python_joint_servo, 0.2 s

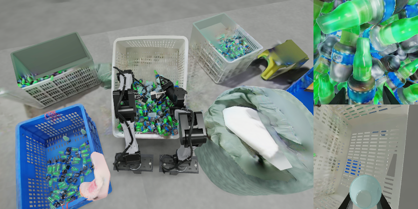R joints 7 95 38 60 -26 -103, 442 -5 537, 84 54 6, -19 18 97, 28. L joints 9 123 98 -76 2 114, 364 180 362, -19 -6 -98, -95 26 16, 46. Camera -173 14 1304, 50 0 -87, 4 -100 2
right.servo_j([0.113, 1.661, 0.669, 1.045, -0.456, -1.802])
right.gripper.move(0.028)
left.servo_j([0.155, 2.152, 1.708, -1.326, 0.042, 1.994])
left.gripper.move(0.046)

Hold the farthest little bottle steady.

right.gripper.move(0.000)
left.gripper.move(0.041)
